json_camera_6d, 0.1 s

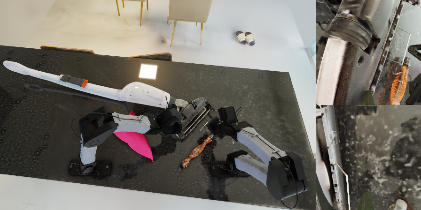R 277 122 1022, -27 10 96, 66 75 11, 0. L 118 121 996, 62 17 77, 78 -9 -61, 0. Camera 989, 1 -50 -87
{"right": {"position": [0.277, 0.122, 1.022], "rotation": [0.703, -0.659, 0.267, 0.658, 0.745, 0.108], "gripper": 0.000}, "left": {"position": [0.118, 0.121, 0.996], "rotation": [0.037, -0.982, 0.185, 0.784, -0.087, -0.615], "gripper": 0.000}}

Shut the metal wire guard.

{"right": {"position": [0.264, 0.117, 1.033], "rotation": [0.718, -0.645, 0.263, 0.650, 0.756, 0.081], "gripper": 0.000}, "left": {"position": [0.102, 0.138, 1.015], "rotation": [0.050, -0.976, 0.214, 0.825, -0.080, -0.559], "gripper": 0.000}}
